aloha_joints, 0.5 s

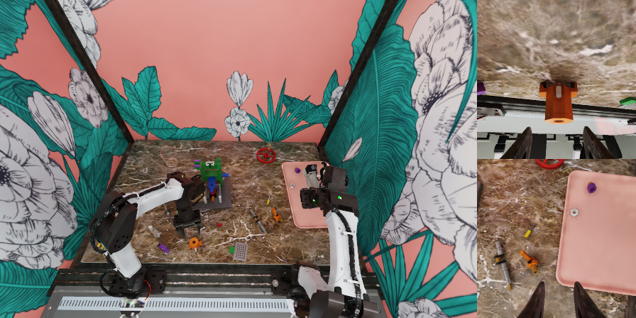R joints -12 61 64 -60 -13 -19, 265 -326 219, 56 10 -82, 17 -99 -1, 29. L joints -35 102 69 -76 23 -48, 158 116 75, -47 -15 -87, 29 -96 0, 54. Camera -122 -60 910, 63 -1 -78, 1 -100 2
[-0.611, 1.775, 1.202, -1.331, 0.393, -0.830, 0.58, -0.213, 1.065, 1.121, -1.054, -0.219, -0.328, 0.32]

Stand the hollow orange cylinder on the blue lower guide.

[-0.653, 1.788, 1.123, -1.235, 0.410, -0.864, 0.58, -0.209, 1.067, 1.126, -1.051, -0.218, -0.327, 0.32]
